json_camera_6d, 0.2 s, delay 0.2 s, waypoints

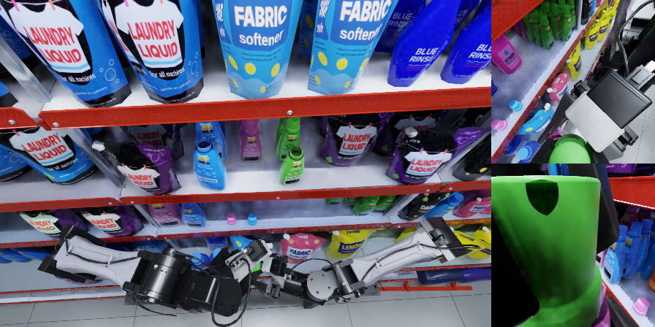R 11 273 690, -94 -21 26, 32 -80 51, 50. L 23 240 617, 69 2 72, 50 70 -51, 30. Camera 969, -3 -54 -84
{"right": {"position": [0.011, 0.273, 0.690], "rotation": [-0.095, -0.566, -0.819, 0.322, -0.796, 0.513], "gripper": 0.050}, "left": {"position": [0.023, 0.240, 0.617], "rotation": [0.514, -0.715, -0.473, 0.503, 0.698, -0.509], "gripper": 0.030}}

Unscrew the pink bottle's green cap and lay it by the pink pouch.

{"right": {"position": [0.011, 0.275, 0.689], "rotation": [-0.093, -0.567, -0.818, 0.311, -0.798, 0.517], "gripper": 0.009}, "left": {"position": [0.004, 0.234, 0.608], "rotation": [0.532, -0.704, -0.471, 0.528, 0.710, -0.465], "gripper": 0.000}}
